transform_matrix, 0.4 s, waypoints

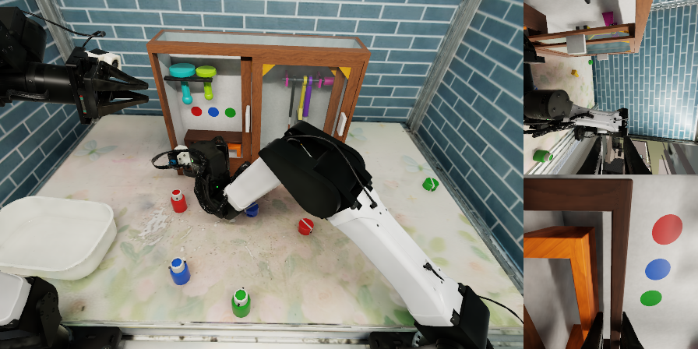R 473 95 93, 100 -1 -3, 3 2 100, 15. L 302 187 315, 25 -95 -19, -2 -20 98, 22. Camera -118 -12 522, 74 -2 -68, 1 -100 3
right matrix: 0.008 0.027 1.000 0.473 1.000 0.017 -0.008 0.095 -0.017 0.999 -0.027 0.093; gripper: 0.015
left matrix: 0.968 -0.016 0.249 0.302 0.241 -0.201 -0.950 0.187 0.065 0.979 -0.191 0.315; gripper: 0.022

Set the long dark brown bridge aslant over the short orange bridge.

right matrix: 0.015 0.007 1.000 0.463 1.000 0.000 -0.015 0.093 0.000 1.000 -0.007 0.108; gripper: 0.016
left matrix: 0.968 -0.014 0.249 0.302 0.241 -0.202 -0.949 0.187 0.063 0.979 -0.192 0.315
